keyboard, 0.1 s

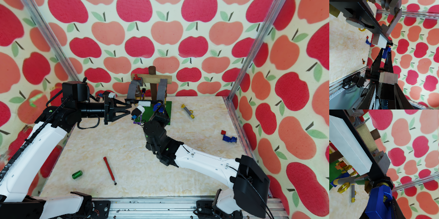R -18 470 402, 13 1 99, 43 -90 -5, 23. L -154 425 361, 90 33 29, 27 -94 22, 29. Camera 798, 0 76 65, 100 0 0

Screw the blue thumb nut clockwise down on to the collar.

R> a2 s1 q1 z13 L> a2 r1 s1 x1
